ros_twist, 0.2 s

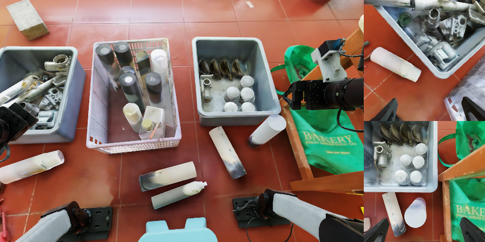R 276 -358 311, 49 -2 -87, 0 -100 2, 95. L 238 409 239, 32 26 -91, 75 -66 8, 88. Camera 45 -1 717, 39 -6 -92, -6 -100 4

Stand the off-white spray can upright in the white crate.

right_twist: {linear: {x: 0.000, y: 0.000, z: 0.000}, angular: {x: 0.00, y: 0.00, z: 0.00}}
right_gripper: {position: 0.095}
left_twist: {linear: {x: -0.036, y: 0.052, z: -0.055}, angular: {x: -0.05, y: -0.01, z: 0.72}}
left_gripper: {position: 0.088}
